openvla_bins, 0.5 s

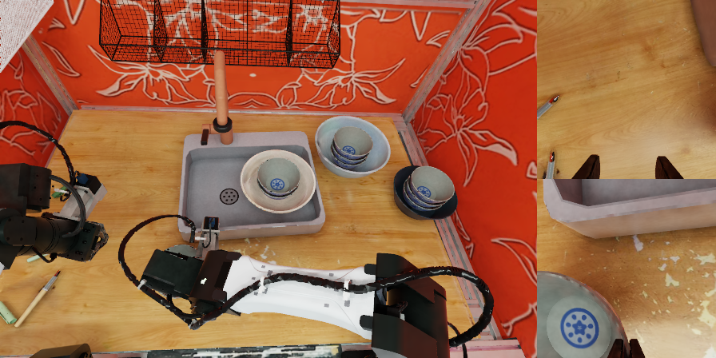R -140 196 628, -24 11 96, 97 11 23, 5. L -352 117 584, 2 21 98, 97 22 -6, 39. Camera 717, 7 -56 -83

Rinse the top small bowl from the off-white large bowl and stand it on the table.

126 137 136 122 128 129 0 128 128 128 128 128 128 105
